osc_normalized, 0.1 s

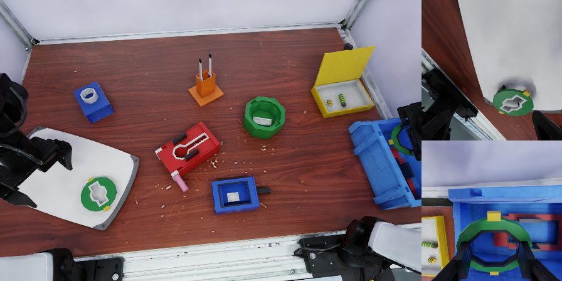R 222 -484 119, 17 -35 -92, -99 -3 -16, 68. L 190 338 108, -24 -2 -97, 85 -48 -20, 95. Camera 10 11 617, 44 -5 -90, -9 -100 0

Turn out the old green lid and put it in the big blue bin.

[0.000, 0.000, 0.000, 0.000, 0.000, 0.000, -0.20, -0.014, -0.034, -0.019, -0.101, -0.014, 0.099, -1.00]
